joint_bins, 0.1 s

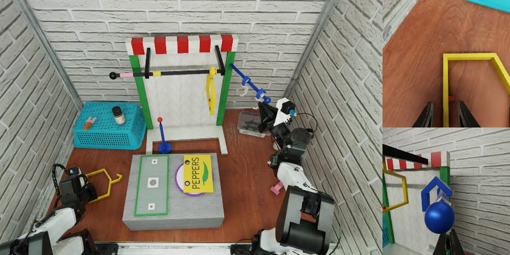R joints -17 83 45 58 -41 14, 425 -315 359, 87 43 25, 44 -90 0, 5. L joints 16 61 9 5 -5 -5, 242 386 33, 63 27 -73, 39 -92 -1, 30. Camera -115 -57 903, 62 0 -78, 0 -100 1

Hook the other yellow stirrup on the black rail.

127 130 127 131 127 128 0 128 133 128 132 128 128 87
